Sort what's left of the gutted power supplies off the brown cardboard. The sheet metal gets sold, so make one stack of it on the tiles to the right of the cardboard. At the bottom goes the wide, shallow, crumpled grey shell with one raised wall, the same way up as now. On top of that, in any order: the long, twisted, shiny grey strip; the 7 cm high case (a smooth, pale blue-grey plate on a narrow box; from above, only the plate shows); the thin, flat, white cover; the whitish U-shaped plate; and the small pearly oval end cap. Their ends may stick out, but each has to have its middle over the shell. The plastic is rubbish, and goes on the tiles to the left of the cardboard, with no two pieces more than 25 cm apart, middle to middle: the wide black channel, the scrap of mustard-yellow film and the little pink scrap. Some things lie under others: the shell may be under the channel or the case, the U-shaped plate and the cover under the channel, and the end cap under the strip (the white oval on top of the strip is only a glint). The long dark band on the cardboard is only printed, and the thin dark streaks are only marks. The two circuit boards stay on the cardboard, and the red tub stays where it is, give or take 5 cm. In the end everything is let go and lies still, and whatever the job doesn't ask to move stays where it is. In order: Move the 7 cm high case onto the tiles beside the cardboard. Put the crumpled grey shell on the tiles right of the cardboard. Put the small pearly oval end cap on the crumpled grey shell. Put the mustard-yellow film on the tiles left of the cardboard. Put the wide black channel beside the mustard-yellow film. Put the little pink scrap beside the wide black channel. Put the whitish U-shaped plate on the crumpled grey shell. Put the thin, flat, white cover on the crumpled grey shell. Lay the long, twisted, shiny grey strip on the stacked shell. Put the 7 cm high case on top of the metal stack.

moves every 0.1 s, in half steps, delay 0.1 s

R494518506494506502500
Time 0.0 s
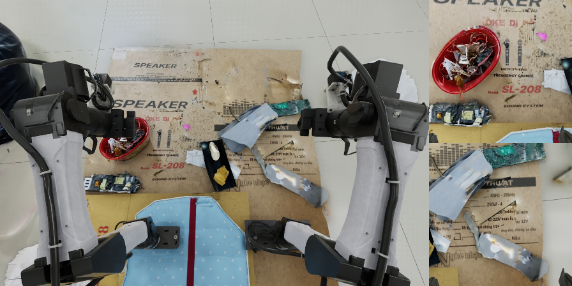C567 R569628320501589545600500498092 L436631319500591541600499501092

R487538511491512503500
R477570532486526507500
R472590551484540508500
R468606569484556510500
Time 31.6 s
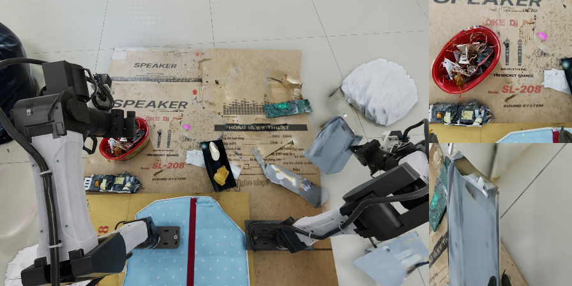C567 R625681324480576562563558449002 L436631319500591541600499501092

R600542466506470498498
R600546466506474498498
R597552467506478500498
R591556465505482502498
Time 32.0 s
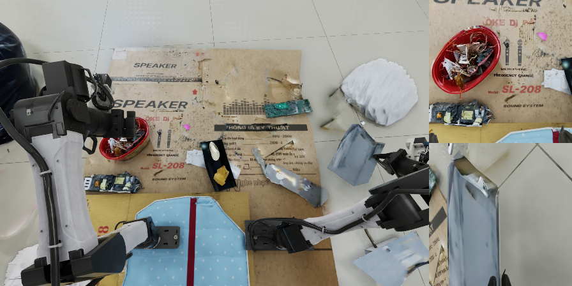C567 R646685317476576560568557454002 L436631319500591541600499501092

R555568469503486509498
R519576476500488517498
R482582485497490522498
R468586494499490522498
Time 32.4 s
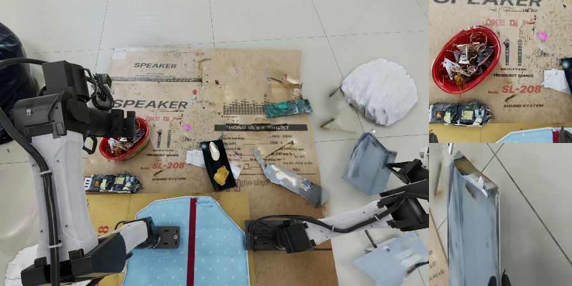C567 R658691311473576559569558457002 L436631319500591541600499501092

R474580499501494515498
R479576501502494510498
R475566501500496513498
R467556497500496517498
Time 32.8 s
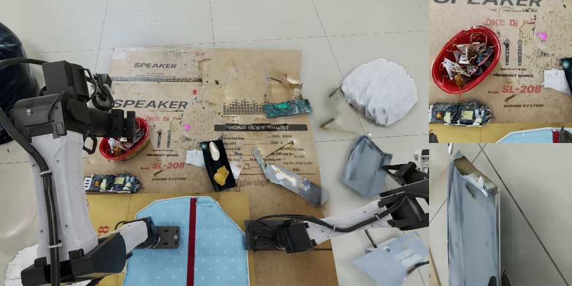C567 R659697312473576559571558459002 L436631319500591541600499501092

R464550496499496520498
R467548497499496520498
R467546497498496518498
R470544498500496517498
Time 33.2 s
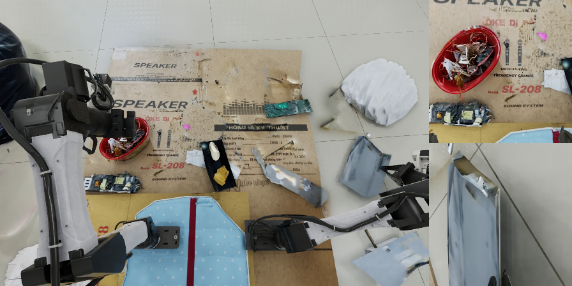C567 R659699312472576559570558459002 L436631319500591541600499501092

R472534499501498515498
R479520501502498510498
R488506502502500506498
R494502500
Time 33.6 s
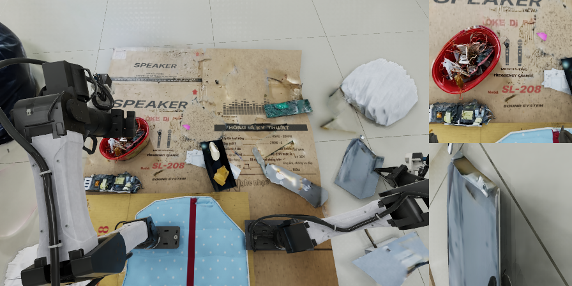C567 R656704311468574559568561459002 L436631319500591541600499501092

R494502500
hold
hold
hold
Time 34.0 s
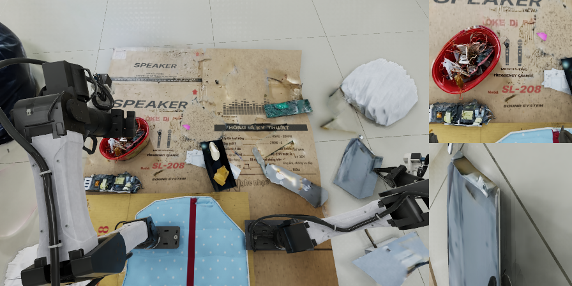C567 R655704311466573559567563460002 L436631319500591541600499501092

hold
R502500499497498499514
R502500499497500499513
R502500499497500499509
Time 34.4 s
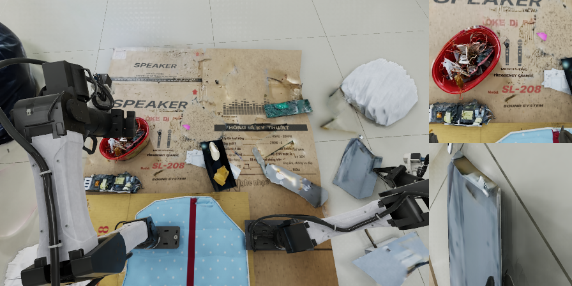C567 R655704311466573559566563460010 L436631319500591541600499501092

hold
R516490496501500496500
R528480494501500491500
R535462492503500490500
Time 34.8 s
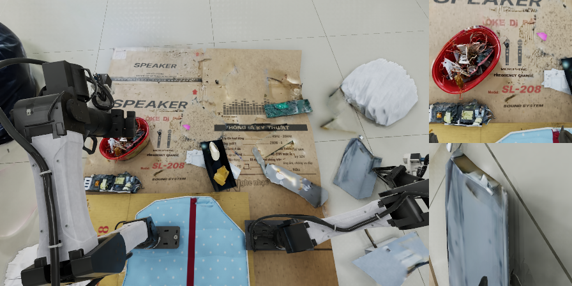C567 R655704311466574558566563459015 L436631319500591541600499501092

R540450488502500489500
R536410489505500483500
R533372492506500476500
R490360502504496482500
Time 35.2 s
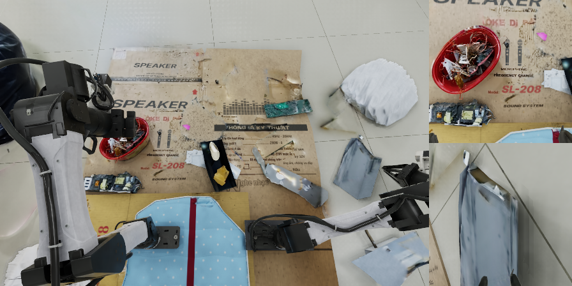C567 R659694310468574559568561460015 L436631319500591541600499501092

R451352507501494485500
R400384523497490491500
R360424542490486497500
R344466563487478494505
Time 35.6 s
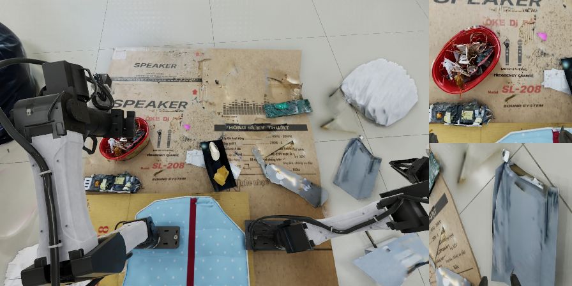C567 R649677310468576557570559461015 L436631319500591541600499501092

R347490570484476491505
R352494562483474483507
R355490557484474478505
R352486549482474475507
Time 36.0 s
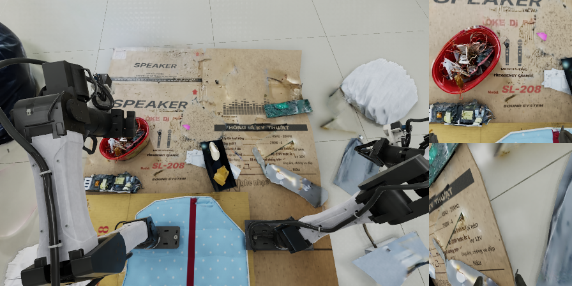C567 R622678323462581545579554470023 L436631319500591541600499501092

R352488545482474473505
R350496537480472473507
R351504530479472471505
R353510521480474469507
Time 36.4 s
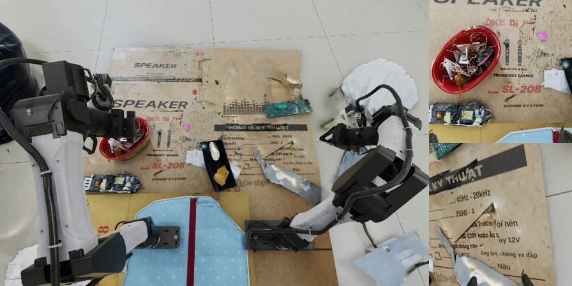C567 R595679332464589529590541484032 L436631319500591541600499501092

R353510517484474468505
R355506510488476466507
R355502506492478465505
R355502499495480463505
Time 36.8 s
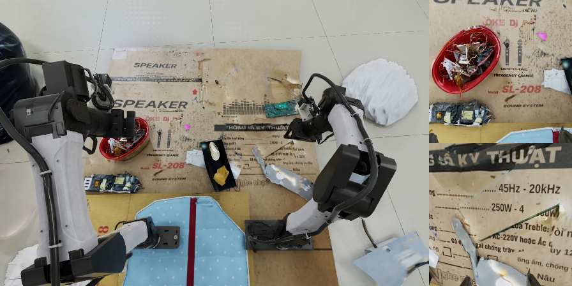C567 R566683335473595512596527503041 L436631319500591541600499501092

R354502497498482465500
R357504492500486466500
R359506492504490469500
R359512492505494473500
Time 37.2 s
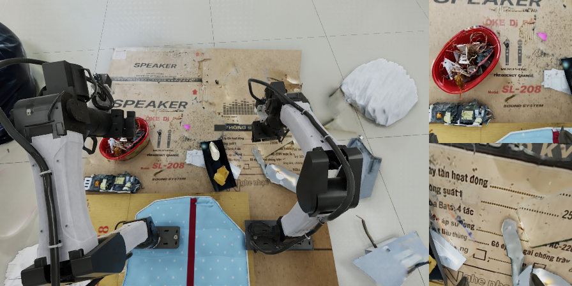C567 R538685333486599504597512521044 L436631319500591541600499501092

R354518496504498477500
R364518500507504483500
R375514501509508488500
R406506504510512492500
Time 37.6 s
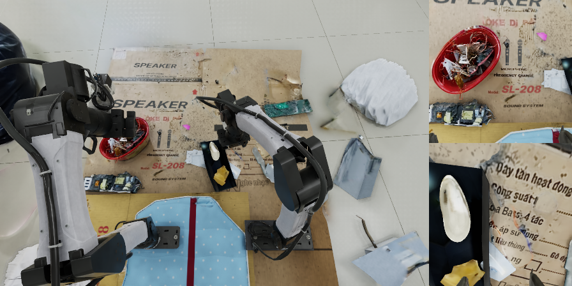C567 R512689328497600501595503531044 L436631319500591541600499501092

R426502508509512495500
R461496514509512497500
R482494515508510499500
R495490515508508499500
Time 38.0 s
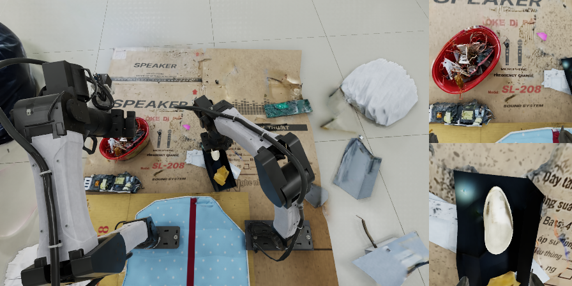C567 R501691327499600502596500528044 L436631319500591541600499501092

R495490517508504499500
R495490517508504499500
R495490515508502499500
R495490515506502500500
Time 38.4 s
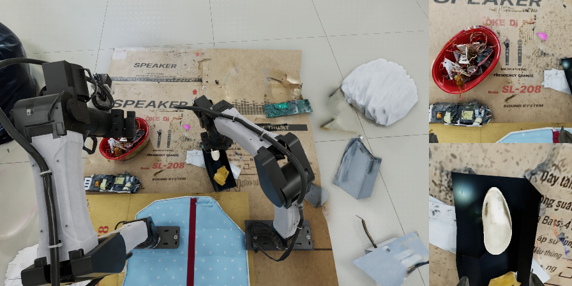C567 R502691327500600503596500527044 L436631319500591541600499501092

R495492510
R496496506
hold
hold
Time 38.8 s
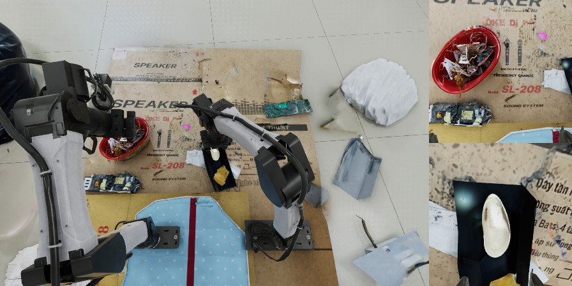C567 R501690329500600505597499526044 L436631319500591541600499501092

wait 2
R502522495497500497500
R505542490494498496500
R508564487492498495500
R512580481491498493500
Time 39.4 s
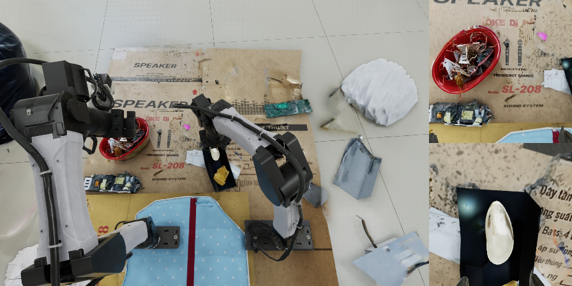C567 R500692330499600507597499526044 L436631319500591541600499501092

R512578481492498495500
R511568483494498496500
R511554483494498496500
R513550483494498496500
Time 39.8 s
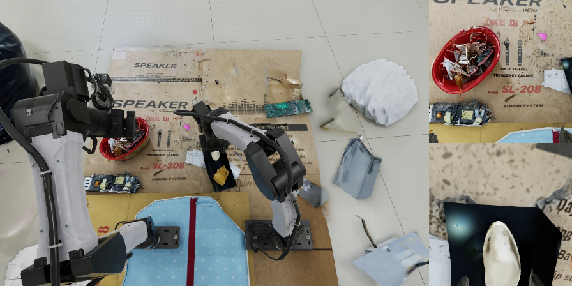C567 R499702331499600507597500526044 L436631319500591541600499501092

R511538483494498496500
R512528485495498498500
R512518485
R513516483494498496500
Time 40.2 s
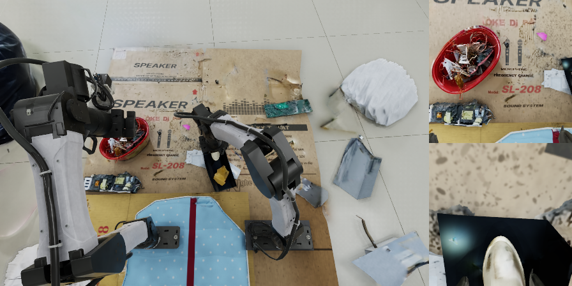C567 R498706332498600508597500526044 L436631319500591541600499501092

R514518480494498496495
R514518480494498496495
R514516480494498496490
R514516480494498496490
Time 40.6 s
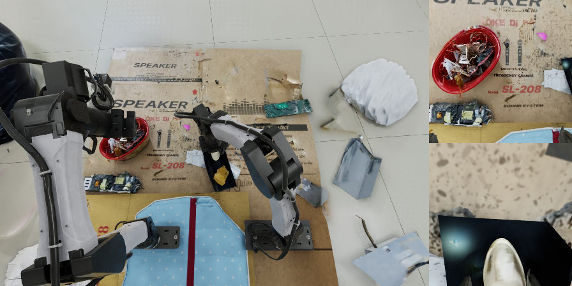C567 R499706332498600508597500526038 L436631319500591541600499501092

R510512486494498496490
R505506492497498497490
R502494499500498500490
R499484503500498500495
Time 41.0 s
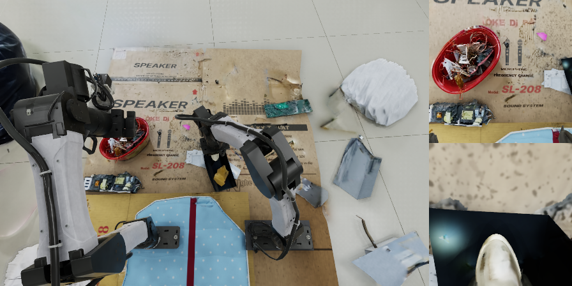C567 R500707330499600506597499526029 L436631319500591541600499501092

R496462506503498501495
R490440514506500504495
R483412523509500507505
R477388530514500510500
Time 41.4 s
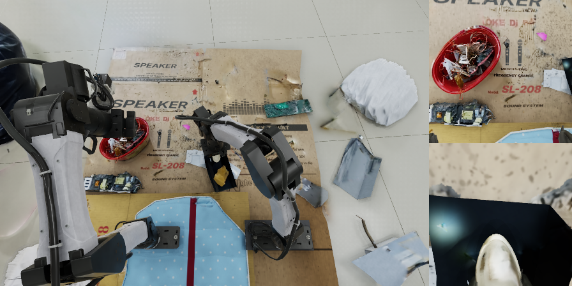C567 R501706328502600503596498527029 L436631319500591541600499501092

R486386520512500509500
R494392506508500505500
R495418508508500505500
R490442514509500507500
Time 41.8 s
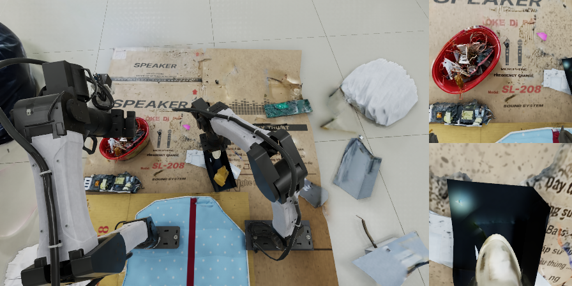C567 R501695328503600501596497527029 L436631319500591541600499501092

R487454517512500509500
R488458515510500509500
R488458515510500509500
R490458514509500507500
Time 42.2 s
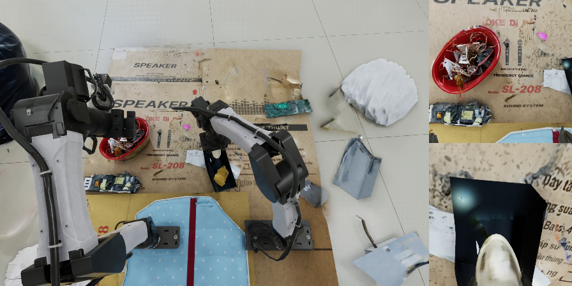C567 R501694328503600501596497527029 L436631319500591541600499501092

R490462514509500507500
R493472511506500506500
R497488503
hold
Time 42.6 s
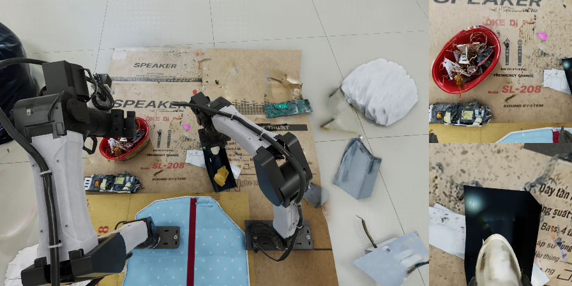C567 R500689330499600506596499527029 L436631319500591541600499501092

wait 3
R523492504503506501500
R545482512503514503500
R589484517503528501500
R631496521497542497500
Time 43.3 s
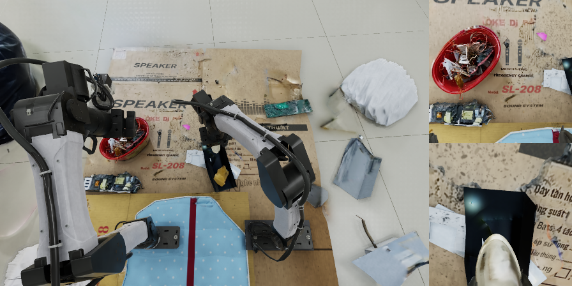C567 R502686331498600508597500524029 L436631319500591541600499501092

R656508520492556496500
R662514518492566496500
R657512511493574498500
R648510508495580498500
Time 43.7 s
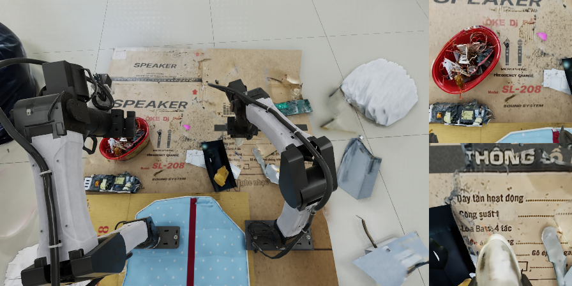C567 R526684337500600508600500495029 L436631319500591541600499501092

R639510503495582498500
R636512500495584498500
R634514494493584498500
R633516492495586498500
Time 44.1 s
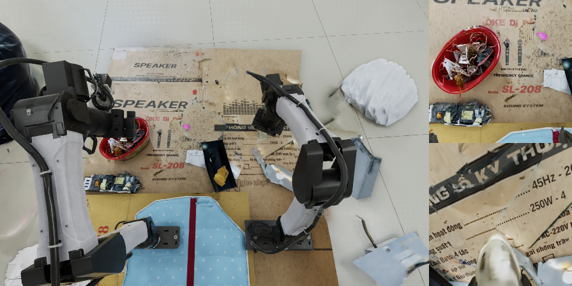C567 R549683341502600507589501455029 L436631319500591541600499501092

R629516492495586498500
R628518494495586498500
R630520494495586498500
R630526495495586498500
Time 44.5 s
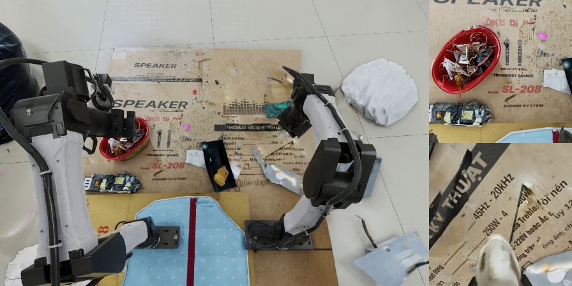C567 R570683341504600506562502422029 L436631319500591541600499501092

R632534488491586499500
R633538486491586499500
R636540483491588499500
R639540479491588499500
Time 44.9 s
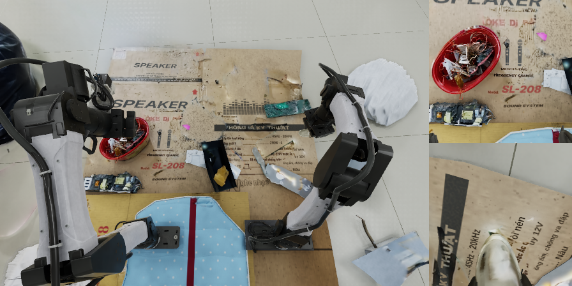C567 R591684340506600505523503403029 L436631319500591541600499501092

R645544473492588501500
R653548470494588500500
R661552463494580500500
R664556460492574501500
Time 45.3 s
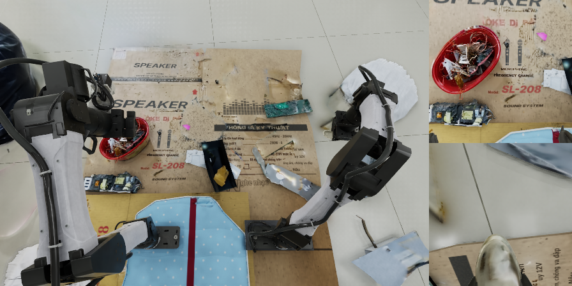C567 R616686338507600502479504402029 L436631319500591541600499501092

R655562457492554501500
R644566456492538501500
R598574458489522504500
R560582461486512507500
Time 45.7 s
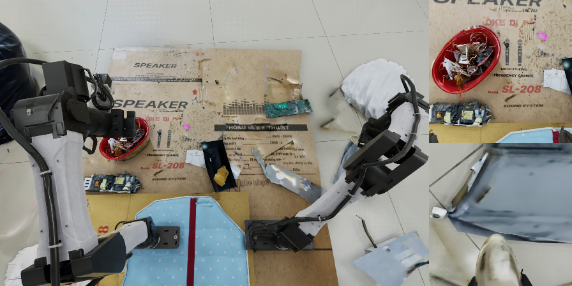C567 R641691333508600501453505412029 L436631319500591541600499501092

R520592467484504510500
R501596474484500510500
R501590480489500506500
R507588485492502503500
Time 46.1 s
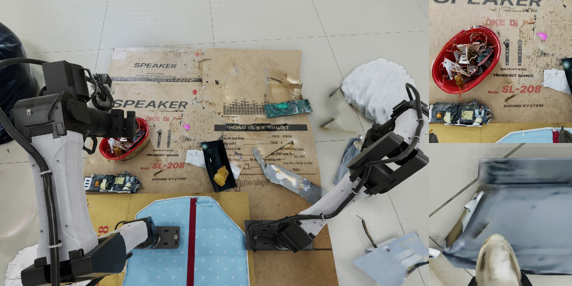C567 R646698331506600499450502413029 L436631319500591541600499501092

R501576480491502503500
R495566474488502507500
R494558472488502507500
R495554474488502507500
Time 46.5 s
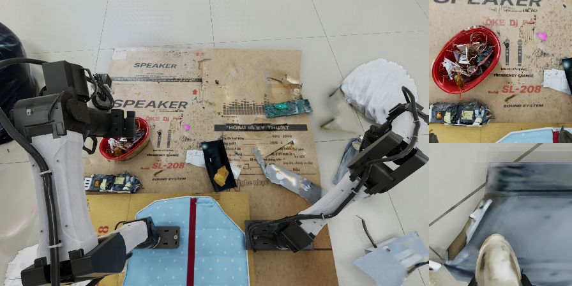C567 R647702332507600500451504413029 L436631319500591541600499501092

R495554474488502507500
R495554474488502507500
R496548476489502506500
R498528482493502505500
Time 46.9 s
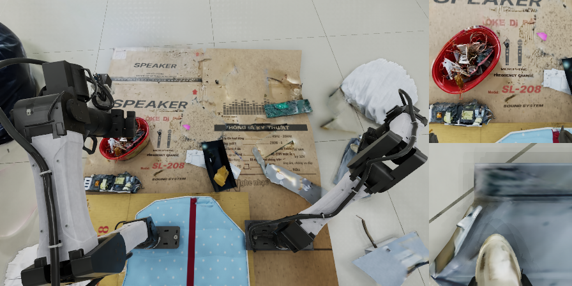C567 R646707330505600497450500413029 L436631319500591541600499501092

R502508493
R501504496
R499504498
R499504498
R499504498
R501504497
R499504498
R499504498
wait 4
R504500499 L513508495498502501500
R508498497 L526518490496506501500
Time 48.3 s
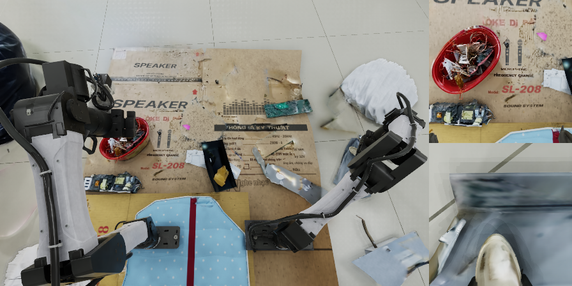C567 R647708329504600496450498413029 L436631319500591541600499501092

R511498496 L551544488490510502500
R514500493 L566558489487514505500
R512500493 L583572489484520508494
R509500497 L590578491483526511494
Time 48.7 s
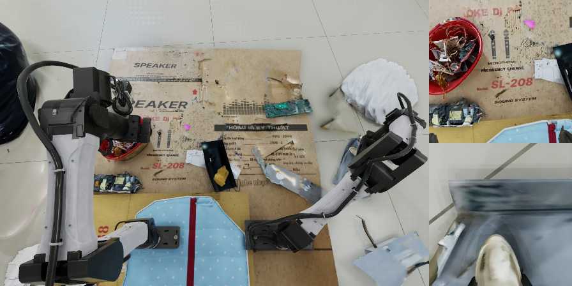C567 R647708329504600495450498414029 L446639318504594535600499490091

R508498497499500498517 L591582488481530513492
R508498497499500498517 L591584488480532516495
R507496502501500497509 L591590486478536521492
R509496507 L591594482477536523494
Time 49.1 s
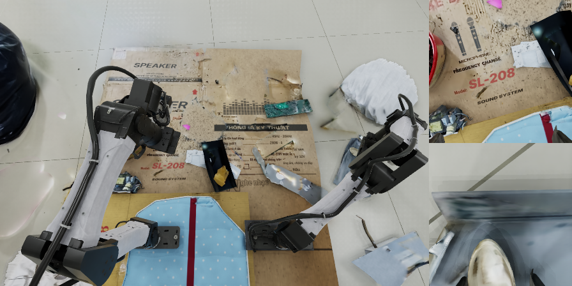C567 R647709327503600494450496414045 L464652316505597524595503469080

R513474512506500494500 L590592478479538525493
R518454519507500491500 L589592476480538526500
R521420522509500488500 L588590472482536528495
R520388527510500488500 L587592471486534526500
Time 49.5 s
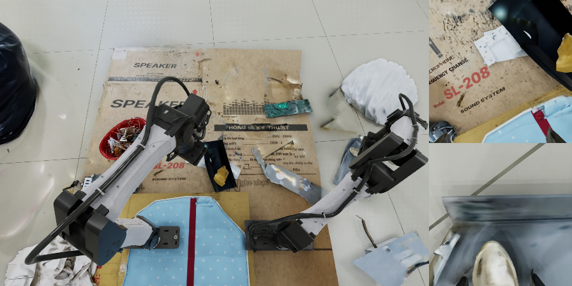C567 R648708328504600494450497414045 L481666312498599511583508445072

R502378518509492490500 L584590467490528525500
R487380511506484494500 L581588466491524522500
R461394499504468499500 L570578470493516517500
R454392502505456496500 L562566478498508513500
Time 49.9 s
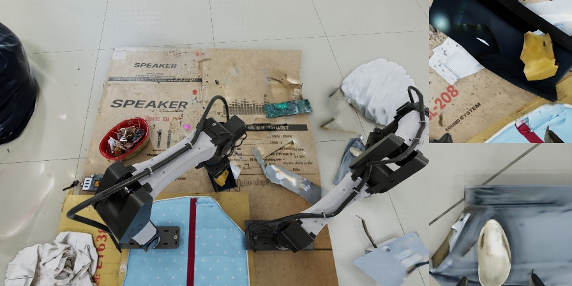C567 R648699326502600491453493412045 L497681306488599505569512429069

R448392502508440493500 L551544488504502505500
R439398503507428491500 L546532498507498502500
R436404511509418490500 L529514504506496500500
R442408515511414490500 L516506509504496501500
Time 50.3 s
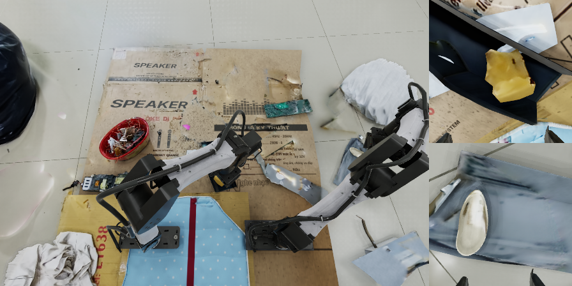C567 R641691323503599490477491403045 L505690303485599504566513426069

R444410516513418489500 L510498511506496500500
R444410516515424488500 L510496511506498500500
R447414517515438488500 L508498510
R451420518515450488500 L508498510
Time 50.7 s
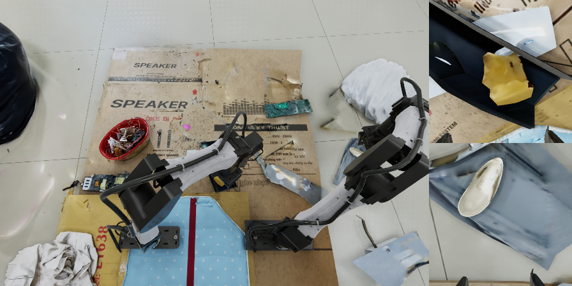C567 R634685323508600494513493401045 L506690303485599505567514427069

R464434517514466491500 L506500506
R471444515512478493500 L504500505
R478452514511486496500
R479452514513490495500
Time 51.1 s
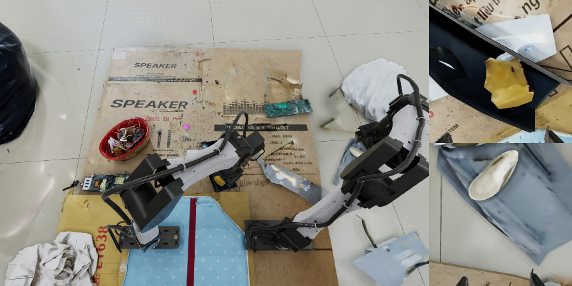C567 R632682324510599497528494404045 L506690304485599507567515427069

R480450516513492495500
R480450516513494495500
R482454515513496495500
R486466509509498497500
